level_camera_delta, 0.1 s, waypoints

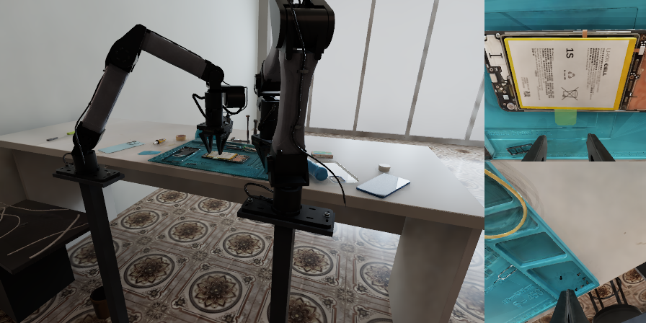R 78 283 732, -1 100 -1, 51 0 -86, 1. L -93 274 862, -1 100 0, 92 1 -40, 37. Camera 316, 0 34 94, 100 0 0

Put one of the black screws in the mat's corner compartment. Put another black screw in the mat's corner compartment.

R500513493492499499499 L500515500499500501501
